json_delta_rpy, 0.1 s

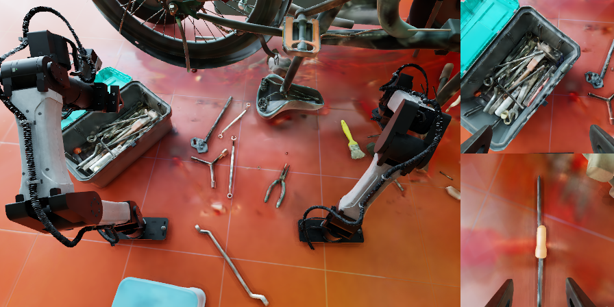R 369 -567 60, 13 -47 -87, -96 -27 0, 50. L 273 352 314, 46 -2 -89, -3 -100 1, 94. Camera -154 -4 860, 45 2 -89, 2 -100 -1

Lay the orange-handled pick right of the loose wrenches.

{"right": {"position": {"x": -0.2, "y": -4.7, "z": -8.3}, "grip": 0.41}}
